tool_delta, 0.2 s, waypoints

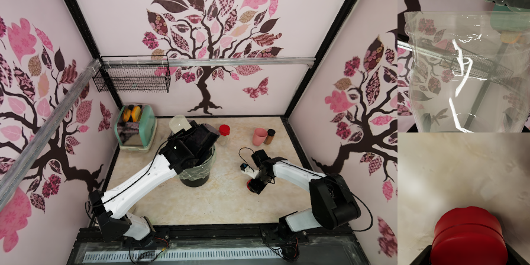R 297 863 360, -5 100 6, 70 0 72, 66. L -71 497 445, -34 26 90, -82 38 -42, 73. Camera 881, 0 76 65, 100 0 0

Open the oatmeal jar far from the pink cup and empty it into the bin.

R484498505500490500460 L500500500500500500460
